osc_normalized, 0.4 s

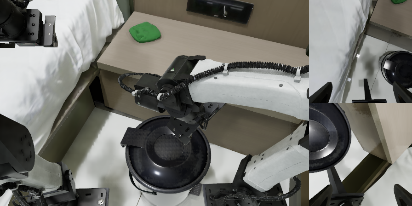R 170 -124 146, 37 -41 -83, 47 -69 55, 94. L 275 271 318, 47 -1 -89, -2 -100 0, 94. Camera -196 12 702, 60 -2 -80, -4 -100 0

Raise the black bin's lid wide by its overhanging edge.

[-0.168, 0.120, -0.215, -0.197, -0.091, 0.224, -1.00, 0.000, 0.000, 0.000, 0.000, 0.000, 0.000, -1.00]
